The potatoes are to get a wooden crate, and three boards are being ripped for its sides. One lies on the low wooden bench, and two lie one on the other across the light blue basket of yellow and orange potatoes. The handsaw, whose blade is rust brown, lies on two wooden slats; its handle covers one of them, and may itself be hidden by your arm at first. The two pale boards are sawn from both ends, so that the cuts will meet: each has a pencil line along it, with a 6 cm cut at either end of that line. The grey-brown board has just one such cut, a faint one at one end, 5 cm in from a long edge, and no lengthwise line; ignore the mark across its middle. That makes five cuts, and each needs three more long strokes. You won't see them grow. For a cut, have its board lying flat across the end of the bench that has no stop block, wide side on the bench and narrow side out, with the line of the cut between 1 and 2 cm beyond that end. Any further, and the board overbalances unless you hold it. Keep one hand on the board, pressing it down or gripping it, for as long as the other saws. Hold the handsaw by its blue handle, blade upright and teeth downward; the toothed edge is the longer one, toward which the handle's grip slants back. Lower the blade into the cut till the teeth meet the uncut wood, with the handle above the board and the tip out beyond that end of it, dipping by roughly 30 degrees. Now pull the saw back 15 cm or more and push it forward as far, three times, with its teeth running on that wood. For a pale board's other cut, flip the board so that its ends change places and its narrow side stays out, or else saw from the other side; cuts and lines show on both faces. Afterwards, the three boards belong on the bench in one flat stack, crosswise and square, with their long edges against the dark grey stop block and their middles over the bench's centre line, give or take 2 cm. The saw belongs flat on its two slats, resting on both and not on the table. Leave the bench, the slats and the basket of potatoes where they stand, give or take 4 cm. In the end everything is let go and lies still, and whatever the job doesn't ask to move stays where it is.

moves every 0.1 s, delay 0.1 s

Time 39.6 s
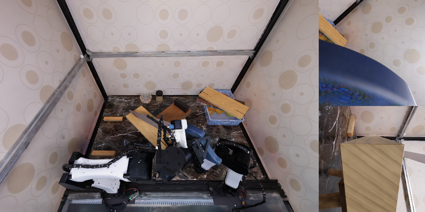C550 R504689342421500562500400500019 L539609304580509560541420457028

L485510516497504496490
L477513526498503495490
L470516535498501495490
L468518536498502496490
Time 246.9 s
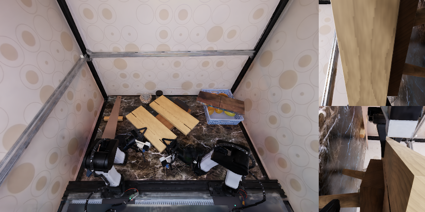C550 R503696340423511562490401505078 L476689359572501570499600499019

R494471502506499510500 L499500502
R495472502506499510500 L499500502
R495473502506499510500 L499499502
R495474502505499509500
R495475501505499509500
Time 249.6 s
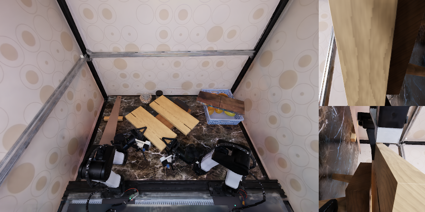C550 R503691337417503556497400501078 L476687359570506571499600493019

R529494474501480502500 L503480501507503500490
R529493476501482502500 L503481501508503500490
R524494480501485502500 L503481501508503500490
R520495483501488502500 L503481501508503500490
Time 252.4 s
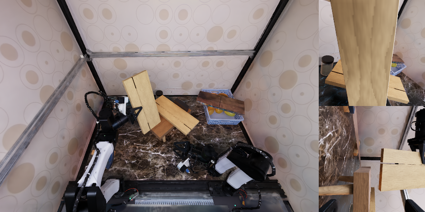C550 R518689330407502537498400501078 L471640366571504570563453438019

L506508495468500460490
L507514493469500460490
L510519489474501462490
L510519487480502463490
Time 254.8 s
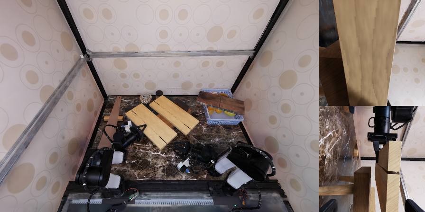C550 R518689330407502537498400501078 L476681361572502569500400502019

hold
hold
hold
L500500500501499500490
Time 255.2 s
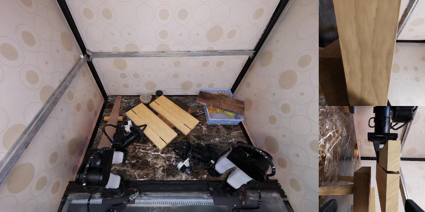C550 R518689330407502537498400501078 L476681361573502569501400502019

L500499500503499499490
L499501500503499499490
L499503501503499499490
L499504501503499499490
L499504501503499499490
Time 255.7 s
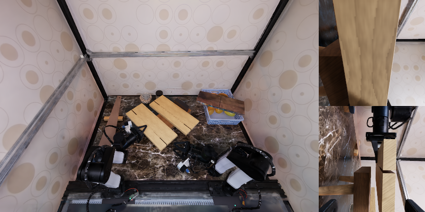C550 R518689330407502537498400501078 L476683360573500569501400500019

R499501508499507500482 L499505501
R498502517499513499482 L499505500502499499490
R489502522499517499490 L499503500502499499490
R481500525500518500500 L499500500503499499490
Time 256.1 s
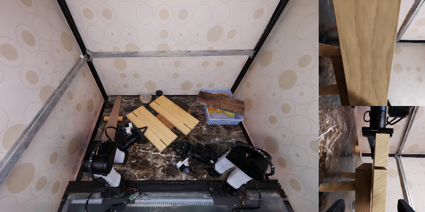C550 R518690333410503544497400501060 L476687360573502569501400503019

R475499524500518500500 L499502500
R477500522500517499500 L499504500500499499490
R482498518500514500500 L499504500
R485499515500511500500 L499504499
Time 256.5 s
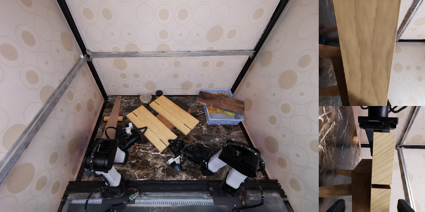C550 R509690338417502555498400501060 L476688360573502569501400501019

R487500511499509499500 L499504499
R487499508499506499500 L499504499
R488498506500505500500 L499504499
R490500504500504500500 L499504499
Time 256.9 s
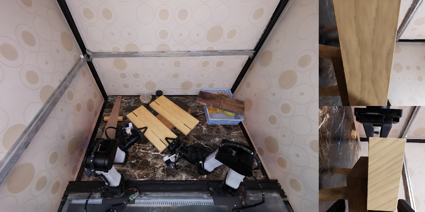C550 R506689340421502561498400501060 L476688360573501569501400501019

R490500502 L499503499
R489497501 L499503499
R487494501501500502500 L499503499
R488496500 L499503499
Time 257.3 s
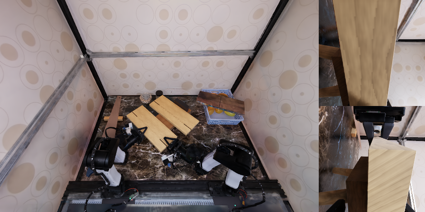C550 R504690341422502562497400501060 L476688360573501569501400500019

R491498500 L499502499
R494495499 L499502499
R495493499 L500502499
R495493499 L500502500
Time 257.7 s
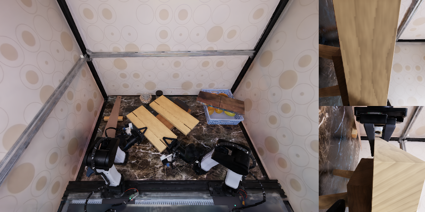C550 R503691341422503562497400501060 L476688360573500569500400500019

R495493499500500501460 L500502500
R495494500500500501460 L500502500
R497496500500500501460 L500502500
R500503499499500499479 L500502500
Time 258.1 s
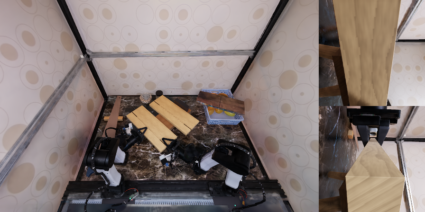C550 R502688341422501562499400500019 L476688360573500569500400500019

R501503499500500498482 L500502500
R501503499500500498482 L500502500
R501503499500500498482 L500502500
R501503499 L500502500
R501503499 L500502500
R501503500 L500502500
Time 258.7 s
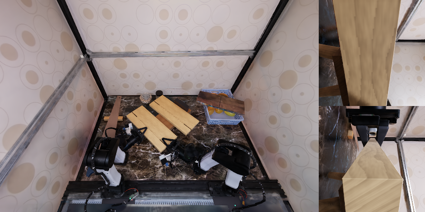C550 R502688341422501562499400501019 L476688360573500569500400501019

R501503500 L500502500
R501503500 L500503501
R501503500 L500502500
R500503500 L500502501
R500503500 L500503501
R500503500 L500503501
R500503500 L500502501
R500503500 L500502501
R500503500 L500503500
R500503500 L500503501
R500503500 L500503500499500501540
R500503500 L500502501499500501540
R501503500 L500502500499500500540
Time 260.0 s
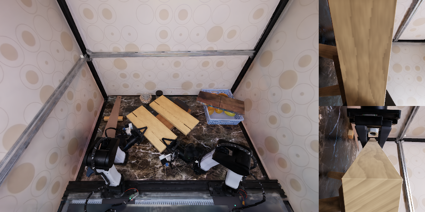C550 R502689341421501562497400498019 L476687360573500569500400500056

R501502500497500501490 L500504501498500501513
R501502500497500502490 L500506501497500501508
R501502500497500502490 L500506501
R501502500497500502490 L500504501
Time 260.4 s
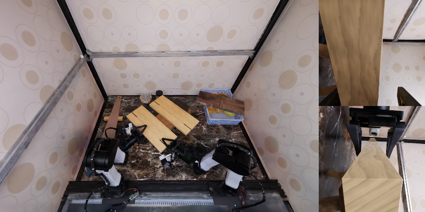C550 R502689341421501562497400498019 L476688360573501569500400502069

R500502500497500502490
R500502500
R500502500
R500502500
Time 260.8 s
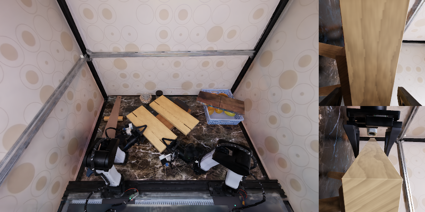C550 R502688341422501562499400500019 L476689360573502569500400503069

R500502500
R500503500
R500502499
R500502500
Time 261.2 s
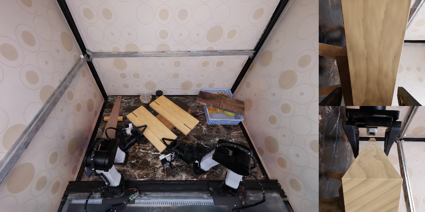C550 R502688341422501562499400500019 L476689360573502569501400502069

R500502500 L497503488499504500500
L495506477496508501500
R500502500 L479510473496502504500
L464514475495495507500
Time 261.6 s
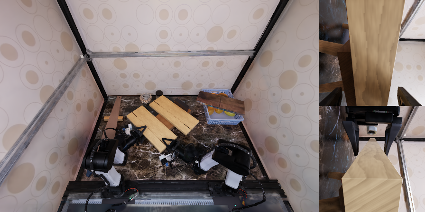C550 R502689341422501562499400500019 L474688357574503568502400502069

L452518494497488513500
L447521511498484518500
L440523522497481525500
L434521527496479530500
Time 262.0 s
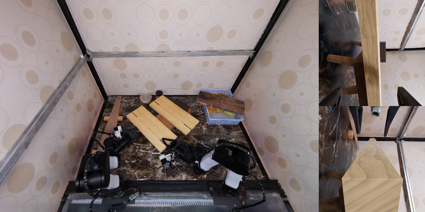C550 R502689341422501562499400500019 L456690359559511580517401501069

L428517523494479535477
L426519516489480538477
L431522503483484540487
L436524494478488541500
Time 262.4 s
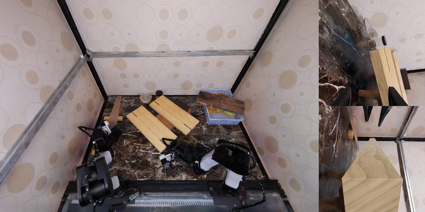C550 R502689341422501562499400500019 L432688367530528591551414510047

L448524482474495541500
L456524473470500540500
L468523464467507538500
L475522459465512536500
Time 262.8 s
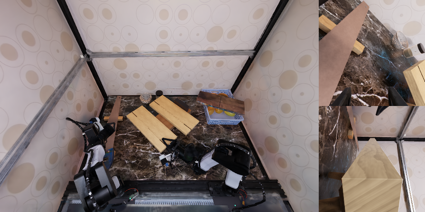C550 R502689341422501562499400500019 L415688364508554584580446527047

L485522454464517533500
L491521450464521530500
L497520448464525526500
L499517447464527524500
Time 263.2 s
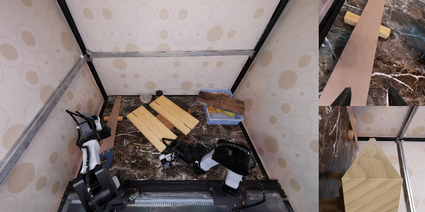C550 R502689341422501562499400500019 L411690354499577563596484522047

L502515447465530521500
L504516447465533519500
L505517448465535516500
L506516449465537514500
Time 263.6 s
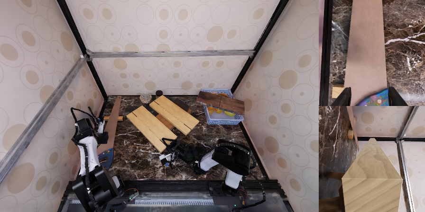C550 R502689341422501562499400500019 L410692340494593537599511489047

L505515452467538512500
L506513453468540510500
L504514456469540508500
L502514458470541506500
